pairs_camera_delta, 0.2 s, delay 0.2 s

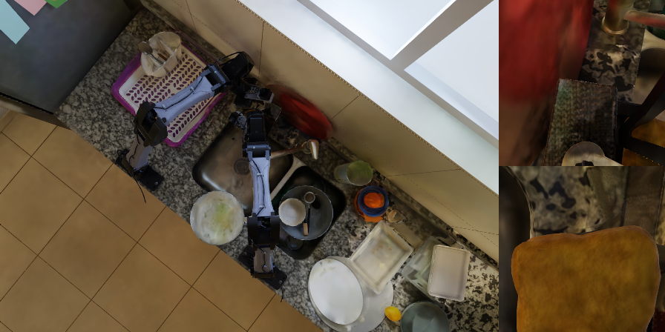R 41 -159 1237, 11 -46 88, 46 -76 -46, 50. L 41 -228 1190, 67 33 66, -37 92 -8, 0. Camera 1473, 0 -7 -100

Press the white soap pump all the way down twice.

R: position x=+0 y=+0 z=+0 grip=-40 | L: position x=-11 y=-2 z=+8 rotation rx=-1.2 ry=-5.8 rz=-0.7
